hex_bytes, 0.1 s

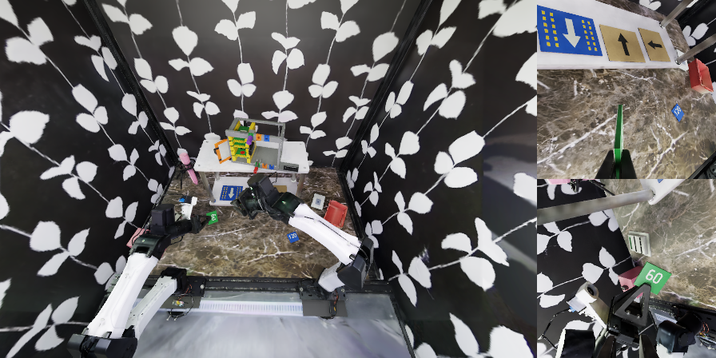R -119 593 364, -77 56 31, 42 81 -40, 19. L -247 697 354, 60 53 60, 78 -55 -29, 3. Camera 908, 2 77 64, 100 -2 0

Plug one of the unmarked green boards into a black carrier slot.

8227C17EE8408617A6CD181274C80786979882FFFF
